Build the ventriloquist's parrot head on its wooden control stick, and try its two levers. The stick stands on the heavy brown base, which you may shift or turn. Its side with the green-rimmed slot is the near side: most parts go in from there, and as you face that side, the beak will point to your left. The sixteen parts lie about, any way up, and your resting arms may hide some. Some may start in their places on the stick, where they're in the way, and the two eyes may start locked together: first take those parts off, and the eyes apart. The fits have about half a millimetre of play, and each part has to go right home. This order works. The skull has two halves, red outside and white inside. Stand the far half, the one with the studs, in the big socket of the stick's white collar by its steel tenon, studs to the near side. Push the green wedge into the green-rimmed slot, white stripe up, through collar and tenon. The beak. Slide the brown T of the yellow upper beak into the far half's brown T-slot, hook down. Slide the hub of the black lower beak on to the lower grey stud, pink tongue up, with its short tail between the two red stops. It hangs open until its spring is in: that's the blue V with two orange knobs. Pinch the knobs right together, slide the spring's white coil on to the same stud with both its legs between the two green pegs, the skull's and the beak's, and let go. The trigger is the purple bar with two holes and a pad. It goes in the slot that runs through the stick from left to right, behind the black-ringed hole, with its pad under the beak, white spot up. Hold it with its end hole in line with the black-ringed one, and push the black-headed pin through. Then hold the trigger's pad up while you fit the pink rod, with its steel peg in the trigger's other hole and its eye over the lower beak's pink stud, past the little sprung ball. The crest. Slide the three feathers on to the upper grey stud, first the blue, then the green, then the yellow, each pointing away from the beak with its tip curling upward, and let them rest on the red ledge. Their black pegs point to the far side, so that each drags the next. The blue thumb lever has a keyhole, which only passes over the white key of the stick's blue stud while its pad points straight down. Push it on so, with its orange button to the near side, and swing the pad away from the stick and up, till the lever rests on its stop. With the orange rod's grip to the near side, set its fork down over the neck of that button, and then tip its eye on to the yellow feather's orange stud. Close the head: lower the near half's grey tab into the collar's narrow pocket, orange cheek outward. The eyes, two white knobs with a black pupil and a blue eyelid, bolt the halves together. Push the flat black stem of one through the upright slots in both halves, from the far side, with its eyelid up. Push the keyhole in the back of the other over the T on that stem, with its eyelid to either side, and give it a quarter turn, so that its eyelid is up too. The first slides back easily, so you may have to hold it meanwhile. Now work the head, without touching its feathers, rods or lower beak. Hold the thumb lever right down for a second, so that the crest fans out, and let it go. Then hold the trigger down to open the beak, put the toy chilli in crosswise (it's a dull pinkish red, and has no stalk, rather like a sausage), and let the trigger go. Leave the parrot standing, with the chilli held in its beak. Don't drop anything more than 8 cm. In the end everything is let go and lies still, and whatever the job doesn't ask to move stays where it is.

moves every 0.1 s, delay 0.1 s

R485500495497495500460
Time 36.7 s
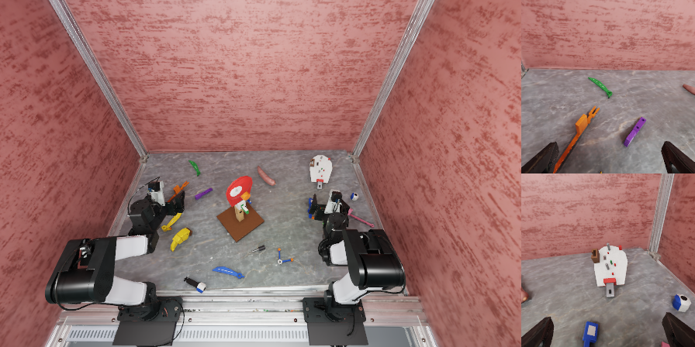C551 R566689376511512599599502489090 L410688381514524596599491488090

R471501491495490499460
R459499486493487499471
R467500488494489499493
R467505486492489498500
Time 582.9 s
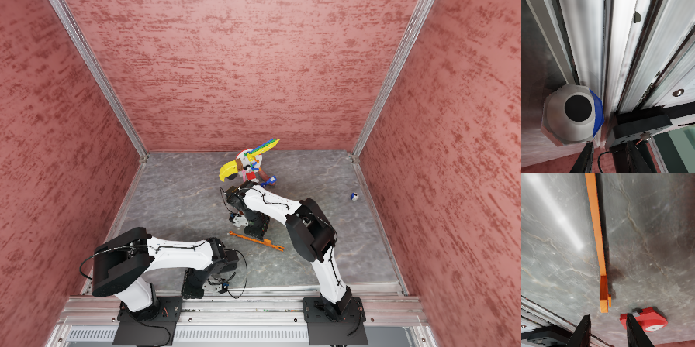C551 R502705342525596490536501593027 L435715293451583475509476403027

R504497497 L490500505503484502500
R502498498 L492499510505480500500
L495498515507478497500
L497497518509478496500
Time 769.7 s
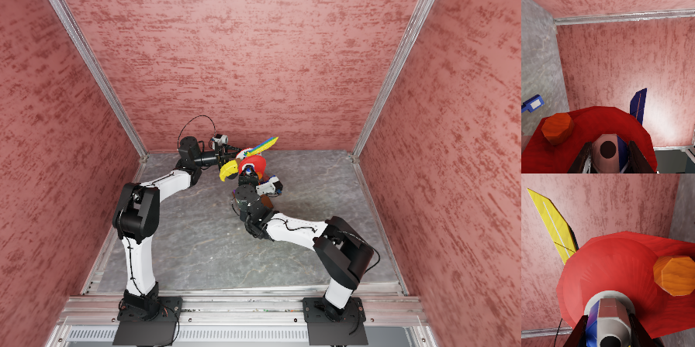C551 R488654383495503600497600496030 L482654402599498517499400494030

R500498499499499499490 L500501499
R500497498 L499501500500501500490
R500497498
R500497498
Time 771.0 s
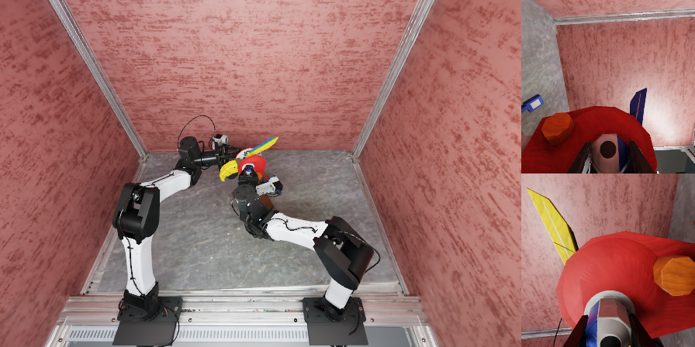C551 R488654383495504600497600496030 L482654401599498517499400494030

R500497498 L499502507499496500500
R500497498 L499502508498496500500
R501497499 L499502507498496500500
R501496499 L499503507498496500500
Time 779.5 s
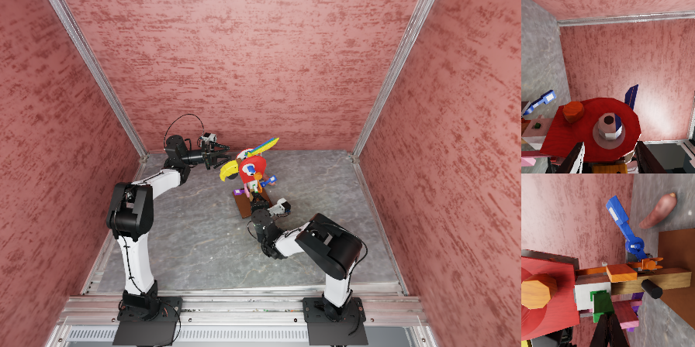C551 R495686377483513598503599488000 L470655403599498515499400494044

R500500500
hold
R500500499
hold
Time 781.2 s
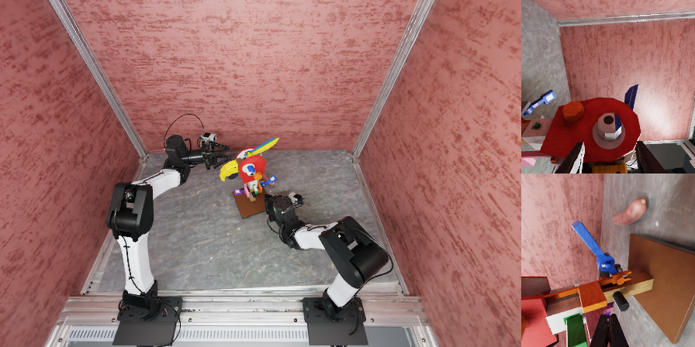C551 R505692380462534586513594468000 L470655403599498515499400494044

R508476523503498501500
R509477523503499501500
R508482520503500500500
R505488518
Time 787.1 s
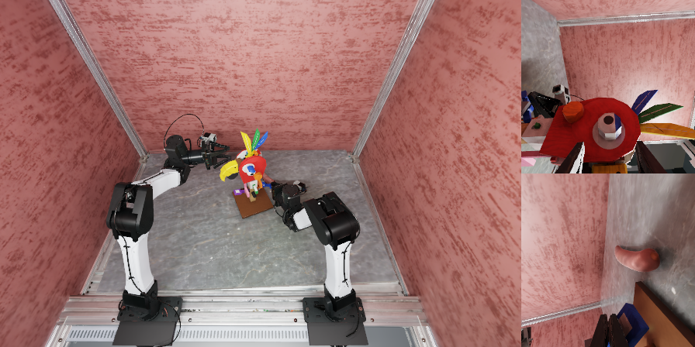C551 R512702403463527589510596475000 L470655403599498515499400494044

R500510497496499499500
R500509497496499499500
R500508497497500499500
R500508497497500499500
R500508498497500499500
R500511496496499499500
R499514495494499498500
R501509494492499497500
R504504492489499496500
R503493492490500496500
R502483493492500497500
R497471495497500499500
R492461496
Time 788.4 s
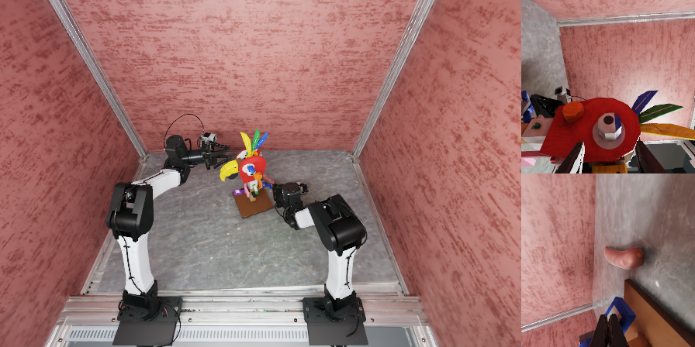C551 R514703400466538586514592465000 L470655403599498515499400494044

R489448495506498503500
R489433496512498506500
R494426506517500508500
R499422504519501509500
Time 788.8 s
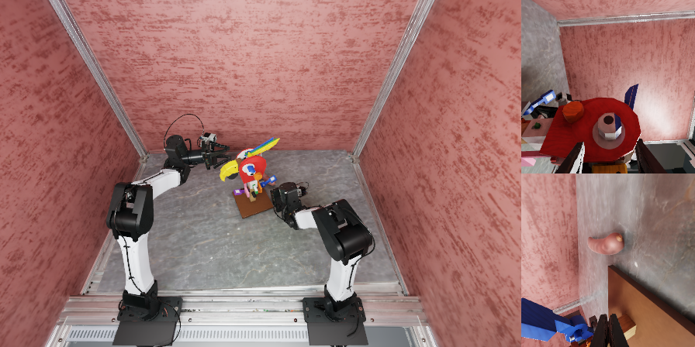C551 R512703394465548580519588456000 L470655403599498515499400494044

R502425500519501509500
R501431501518501509500
R499435507518501509500
R496441513518501509500
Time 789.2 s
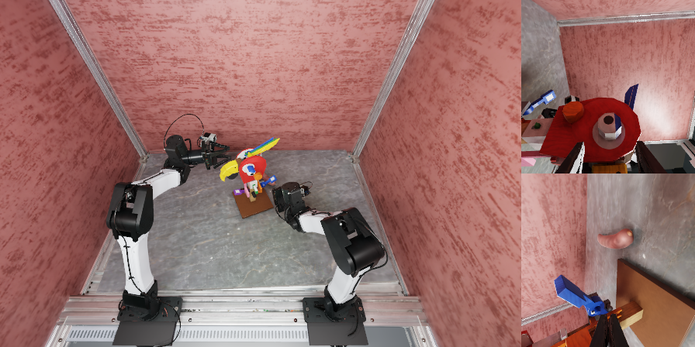C551 R513697390464546581519589458000 L470655403599498515499400494044

R496446513517501508500
R496446513517501508500
R497446513517501508500
R497448513517501508500
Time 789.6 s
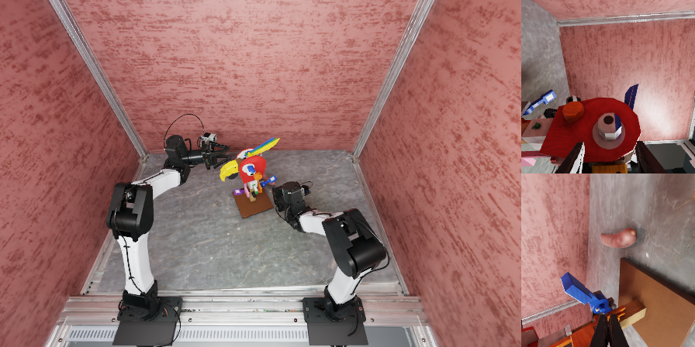C551 R513696390464546581518589458000 L470655403599498515499400494044

R497454513515501507500
R497465512512501506500
R498476509509501504500
R500484506506501503500
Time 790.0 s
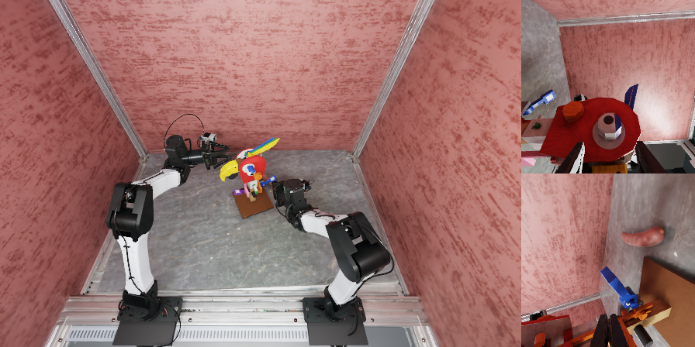C551 R512686392462535586513594468000 L470655403599498515499400494044

R501492504503501501500
R501496502
R501498501
hold
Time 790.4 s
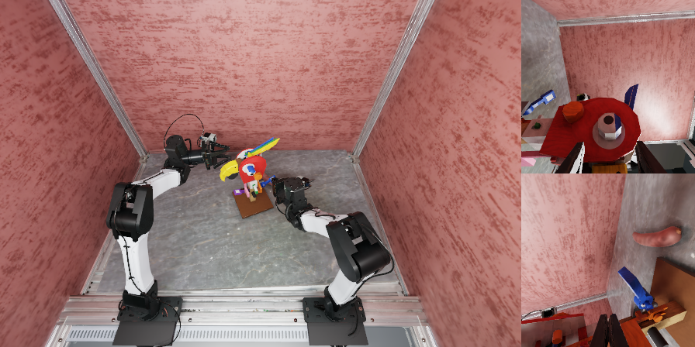C551 R512683393462531587511595472000 L470655403599498515499400494044

hold
hold
R504503499501497497540
R507506497503495494540
R506508495504492491539
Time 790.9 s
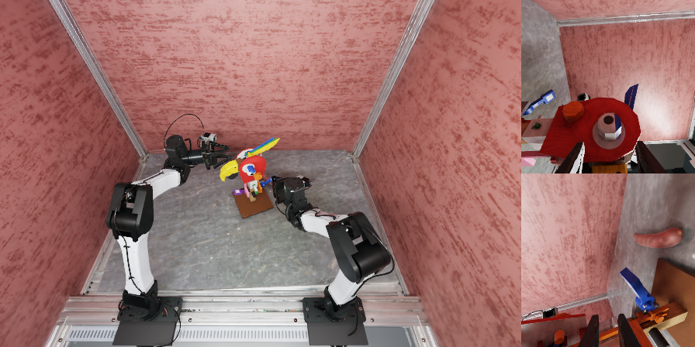C551 R512682394462530587512595472026 L470655403599498515499400494044

R506510492505490489514
R503514489504489488507
R502514488505488488500
R502514488505487488500
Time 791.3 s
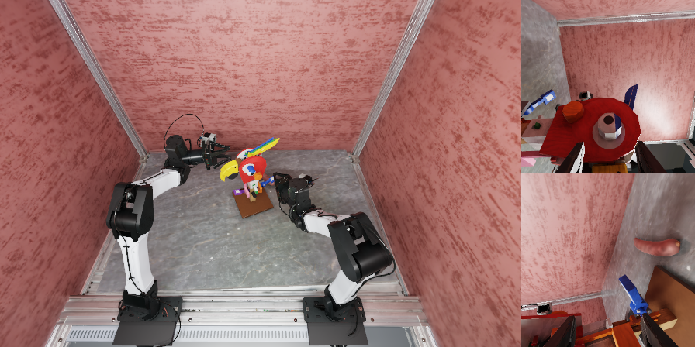C551 R515683393460529587521595478052 L470655403599498515499400494044

R502514489505487488500
R503517487506485485500
R503520486507482482500
R506526486508481479500
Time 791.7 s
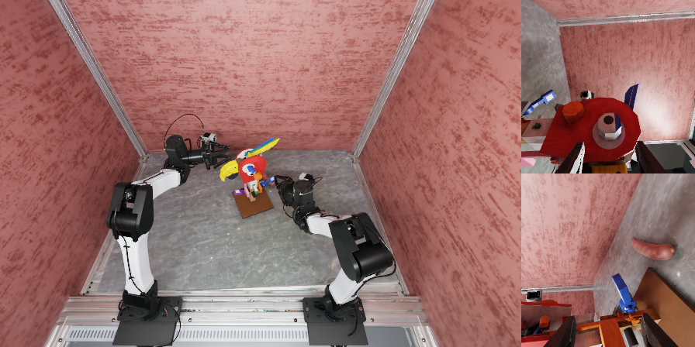C551 R517685392454529584534593487052 L470655403599498515499400494044

R507529488508481477500
R506533490507482476500
R505538491506482475500
R504541494505482475500
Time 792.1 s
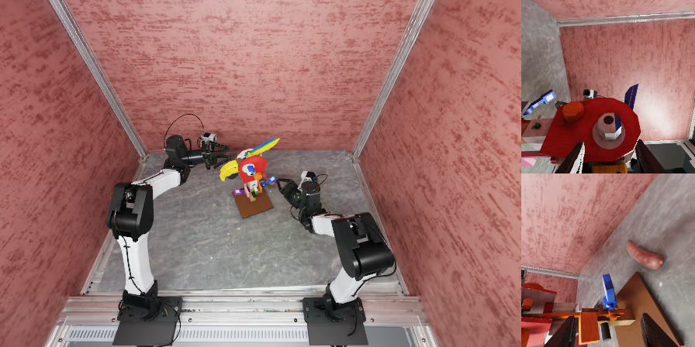C551 R520688391449530581552585502052 L470655403599498515499400494044

R505542496504482475500
R504541500504482475500
R502538503504482476500
R500536507505482476500
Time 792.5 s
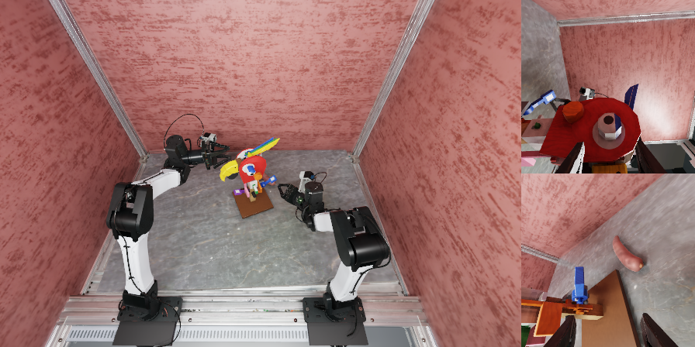C551 R523695391447536577568573513052 L470655403599498515499400494044

R500537507504482476500
R499539509503482476500
R499540510502482476500
R498540512502482476500
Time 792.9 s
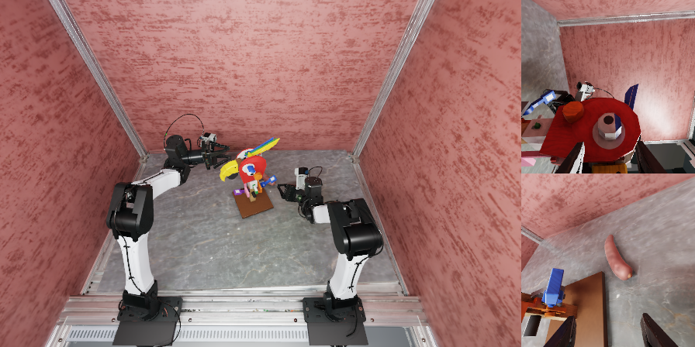C551 R524700397445541573579554529052 L470655403599498515499400494044

R498540513502483476500
R495537512503484479500
R492534510503486482500
R491531507502488486500
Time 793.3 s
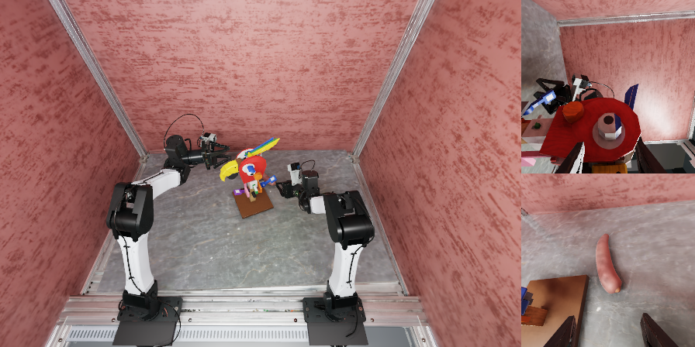C551 R523705405445547570584532544052 L470655403599498515499400494044

R493528501499491490500
R493526499498493493500
R492526498497494494500
R490527498496495495500
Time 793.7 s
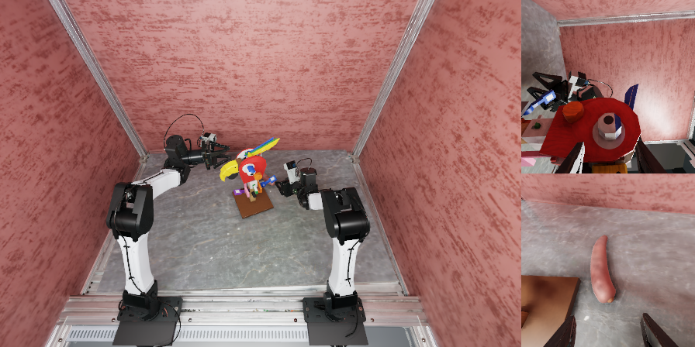C551 R522707410445548569583519553052 L470655403599498515499400494044

R489528498495495496500
R489528497495495496500
R489528497495495497500
R490528497495496497500
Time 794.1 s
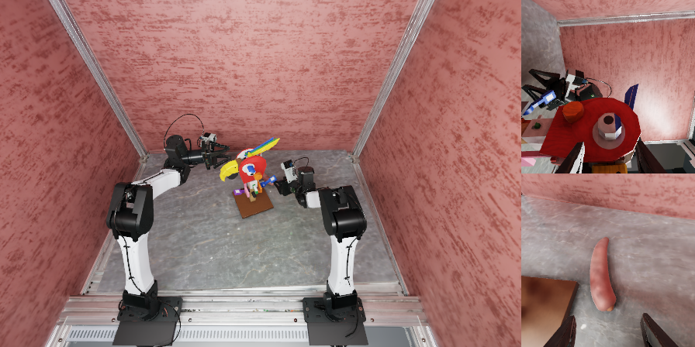C551 R520708412445548569582515555052 L470655403599498515499400494044

R492526495494496497500
R494525493494497498500
R495523492494497498500
R496524491494498499500
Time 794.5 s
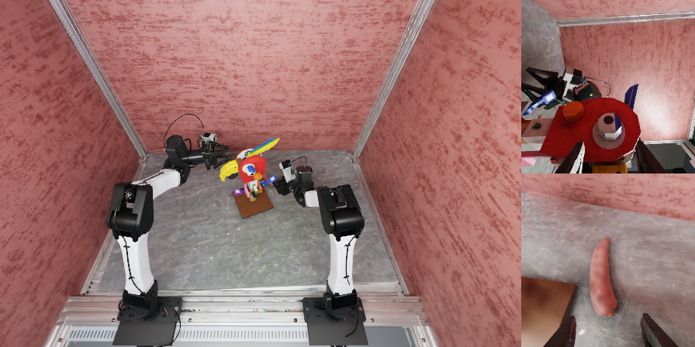C551 R519709413445548568581513557052 L470655403599498515499400494044

R496524491493498499500
R495524491493498499500
R496522492494498499500
R497515493496498500500
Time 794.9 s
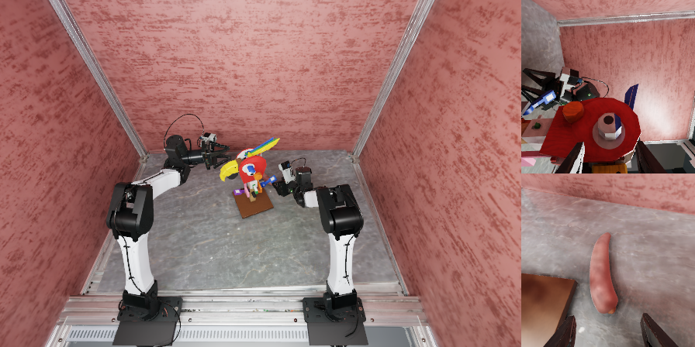C551 R519711412445550567581513557052 L470655403599498515499400494044

R499507496
R499502497
R499501498
R499501498
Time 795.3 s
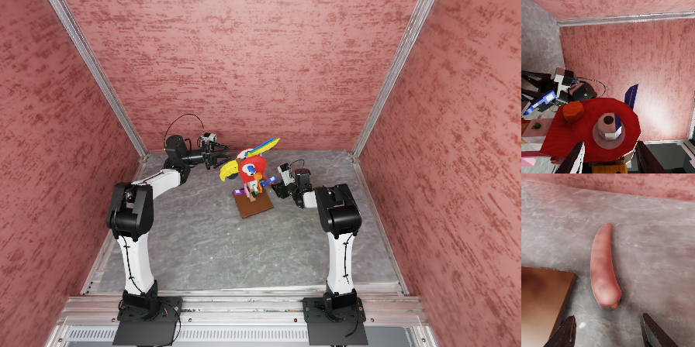C551 R518714411445552565581515557052 L470655403599498515499400494044

R500501498
hold
hold
hold
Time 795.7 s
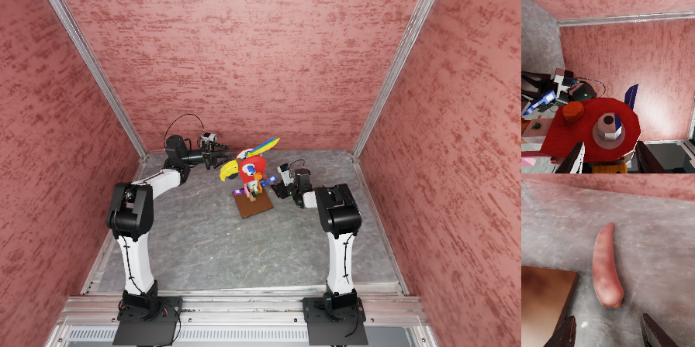C551 R518714411444552564580515558052 L470655403599498515499400494044

hold
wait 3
R495504507499500500500
R491508511
R492507512
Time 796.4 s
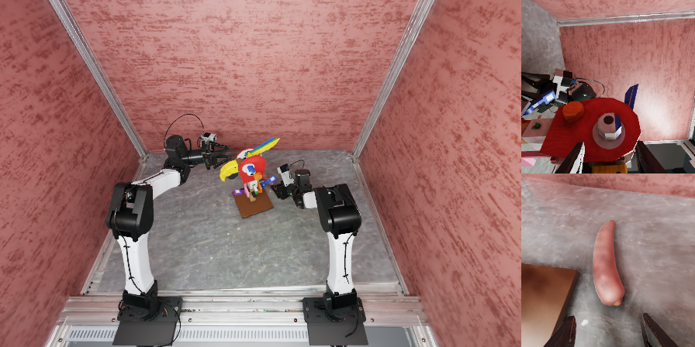C551 R518716411444553564580516558052 L470655403599498515499400494044

R490505513499500500500
R490501513
R490500514499500500500
R492501510
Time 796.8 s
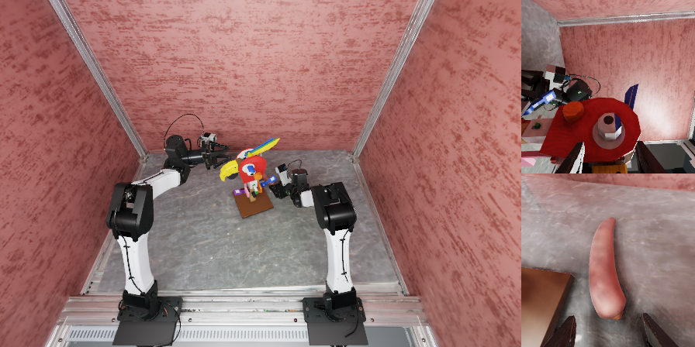C551 R516719414443553563580516558052 L470655403599498515499400494044

R493503509
R493503508
R492504509
R492504509
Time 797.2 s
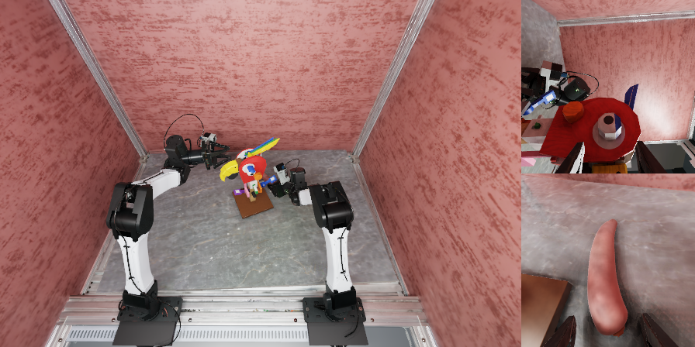C551 R514720416443553562579516559052 L470655403599498515499400494044

R494503508
R497503505498502500500
R498503503497502500500
R499503503497503500500
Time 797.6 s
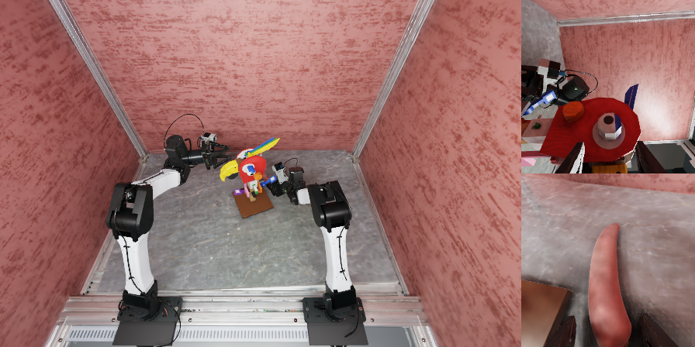C551 R512720417442552562579516560052 L470655403599498515499400494044

R499503503497502500500
R499503503498502500500
R499503502498502500500
R499503500
R500503499
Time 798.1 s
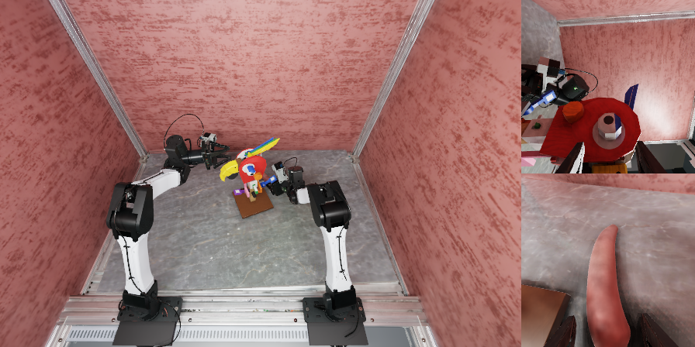C551 R512720418442553563579517559052 L470655403599498515499400494044

R500503499
R501503499
R501503499
R501503499
R501503499
R501503499
R501503499
R501503499
R501503499
R500503498
R501503498
R501503498
R500503499
R500503498
R500503499
R500503499
R500503498
R501503499499500499460
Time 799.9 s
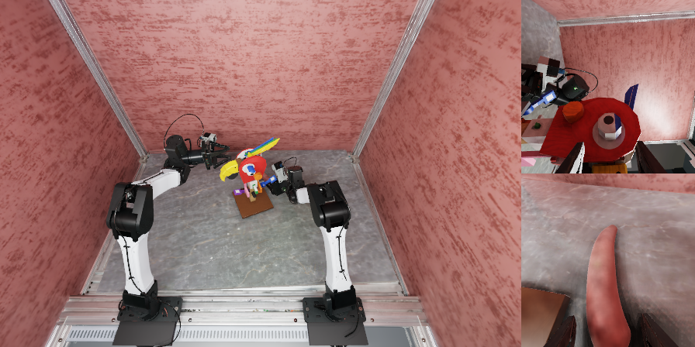C551 R512720418443553563580517558052 L470655403599498515499400494044

R500503499499500499460
R500501498499500500466
R500501498499500500466
R500501498499500500466
